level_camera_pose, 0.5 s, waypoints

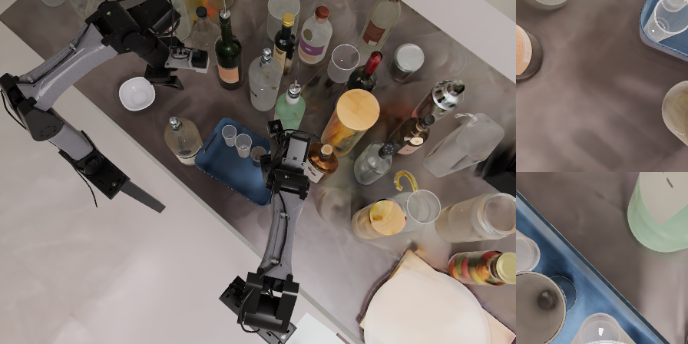R 61 1088 278, -11 87 47, 97 0 22, 47. L -175 966 451, 39 92 -7, -16 -1 -99, 54. Camera 1218, 1 98 22, 100 -1 0
R515772320489587547597500522047 L456742363539592493484499401054

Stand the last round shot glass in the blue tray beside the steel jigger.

R515776318489588547597500522043
